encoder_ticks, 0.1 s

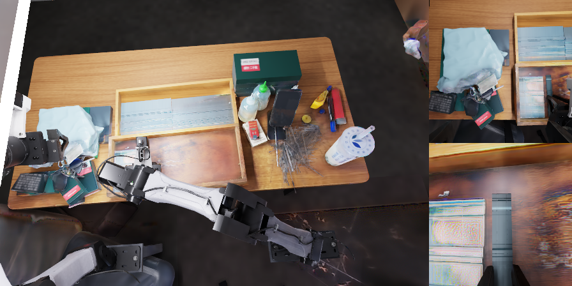R joints 68 136 118 -51 24 64, 266 175 52, 49 13 -86, 2 -99 -14, 19. L joints 13 76 98 -83 7 11, 277 346 303, 49 0 -87, 1 -100 0, 92. Camera 55 -40 857, 33 -1 -94, -6 -100 -1
2822,3601,3386,1472,2322,2774,19,2191,2910,3167,1103,2123,2168,92

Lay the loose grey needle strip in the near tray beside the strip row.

2822,3600,3394,1474,2318,2774,0,2191,2910,3167,1103,2123,2168,92
